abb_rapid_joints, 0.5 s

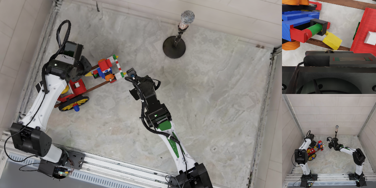R joints 40 112 81 -4 0 -10, 429 56 163, 63 54 -57, -71 68 -14, 0. L joints -2 107 90 -58 2 -54, 415 283 137, 27 -5 -96, -74 63 -24, 0. Camera 236 -15 1139, 13 3 -99, 24 -97 0
T_ROB_R: MoveAbsJ [39.6,111.5,81.0,-4.0,-0.4,-9.9], vmax, fine, tool0;
T_ROB_R: g_MoveTo 0.0;
T_ROB_L: MoveAbsJ [-1.8,106.6,90.1,-57.6,1.7,-54.0], vmax, fine, tool0;
T_ROB_L: g_MoveTo 0.0;

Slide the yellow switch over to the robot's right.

T_ROB_L: MoveAbsJ [-5.6,99.4,82.7,-56.0,-1.7,-58.5], vmax, fine, tool0;
